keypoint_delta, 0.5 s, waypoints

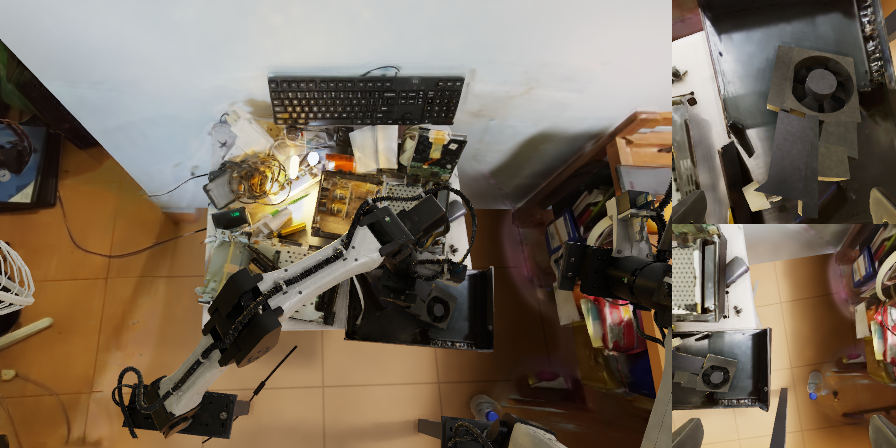R 397 613 194, 3 89 46, 99 3 -12, 94. L 169 823 232, 38 92 -9, -29 2 -96, 94. Camera 926, 2 92 39, 100 -2 0

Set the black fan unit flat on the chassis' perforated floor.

L519513487493496490514499483
